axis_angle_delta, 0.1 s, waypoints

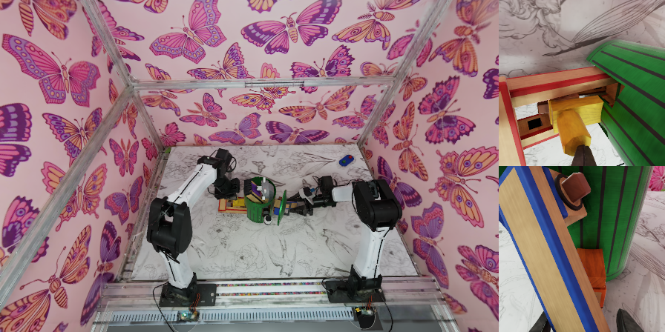R 333 -111 51, -3 98 -19, 100 3 0, 50. L 336 132 121, 0 -36 -93, 4 -93 36, 0. Camera -105 73 888, 62 0 -78, -2 -100 -1

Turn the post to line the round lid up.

right position: 0.1 -0.7 0.3; rotation: 0.38 0.40 -0.83 1.0; gripper: 5.0
left position: -0.8 1.0 -2.6; rotation: 0.66 0.75 0.04 5.5
